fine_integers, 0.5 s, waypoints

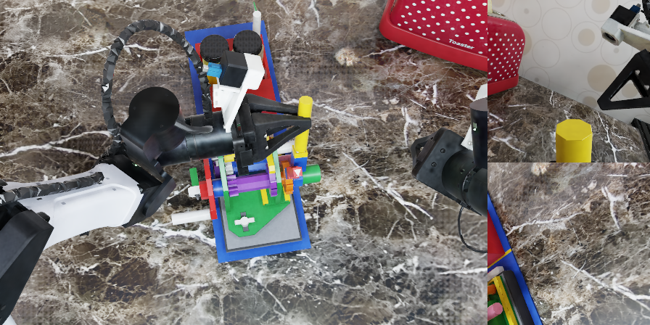R 268 -236 186, 60 15 -78, -32 -85 -41, 30. L 307 -68 206, 17 -98 3, -92 -15 37, 15. Camera 1 -2 853, 36 1 -93, 0 -100 -1
26840,-23630,18597,-26272,6465,-8345,3010,30696,-6808,20580,14311,-7993,10681,1503

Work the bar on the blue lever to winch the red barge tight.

26825,-23617,18585,-26276,6471,-8352,3086,22474,-8044,20585,10838,-14379,17103,0
